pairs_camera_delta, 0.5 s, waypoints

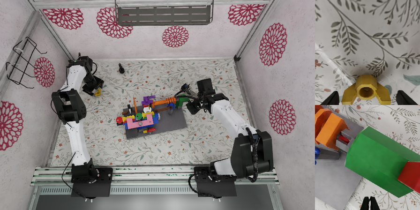R 169 -2 875, -30 6 95, 75 -61 28, 0. L -378 -86 1019, 2 44 90, 49 -79 37, 69. Camera 905, -2 -44 -90

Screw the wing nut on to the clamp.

R: position x=-1 y=-1 z=+0 rotation rx=+0.3 ry=-0.3 rz=-0.1 | L: position x=+0 y=+10 z=+11 rotation rx=-0.2 ry=-0.2 rz=-0.5 grip=+1
